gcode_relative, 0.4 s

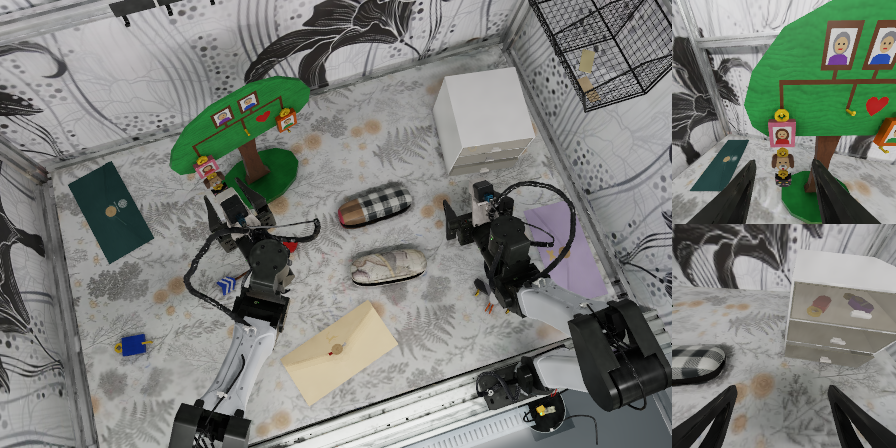R 372 -303 80, 90 -6 -42, -4 -100 6, 92. L 472 160 249, 97 25 -2, 25 -97 -1, 56. Camera 116 69 1112, 27 -9 -96, -31 -95 0

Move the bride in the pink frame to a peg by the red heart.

T2 G91 G1 X10.1 Y3.1 Z-0.7 A0.0 B0.0 C0.0 S55.9
